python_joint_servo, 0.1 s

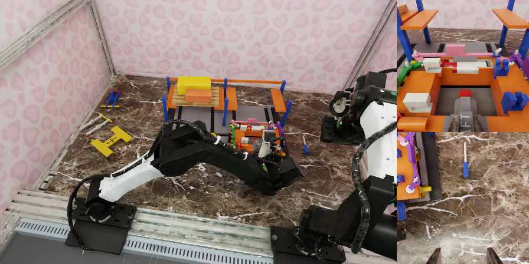R joints -13 62 65 -67 -6 -12, 239 -347 209, 41 -1 -91, -1 -100 1, 42. L joints -75 142 104 -10 -73 -49, 293 -168 74, 97 8 -24, 8 -100 0, 14. Camera -278 -32 746, 67 10 -74, 15 -99 0
right.servo_j([-0.234, 1.080, 1.128, -1.168, -0.098, -0.217])
right.gripper.move(0.042)
left.servo_j([-1.306, 2.482, 1.818, -0.170, -1.280, -0.860])
left.gripper.move(0.014)

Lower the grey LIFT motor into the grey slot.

right.gripper.move(0.043)
left.servo_j([-1.306, 2.482, 1.817, -0.169, -1.280, -0.860])
left.gripper.move(0.027)
